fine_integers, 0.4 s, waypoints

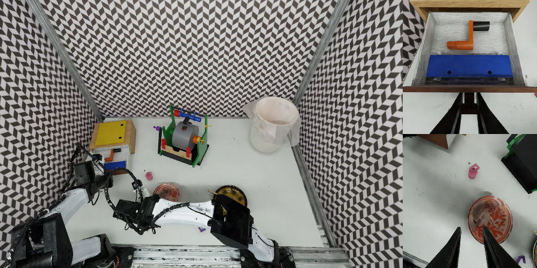R 181 141 99, 58 15 -80, 48 -85 19, 37. L 310 382 63, 64 10 -77, 17 -99 0, 24. Camera -103 -68 887, 63 2 -78, 1 -100 -1
18126,14076,9905,28352,8420,9792,3657,31012,38228,6348,-28911,-2427,-10551,2378

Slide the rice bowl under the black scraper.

18159,14034,9877,28348,8390,9902,3677,31060,38475,6457,-28907,-2500,-10496,5044
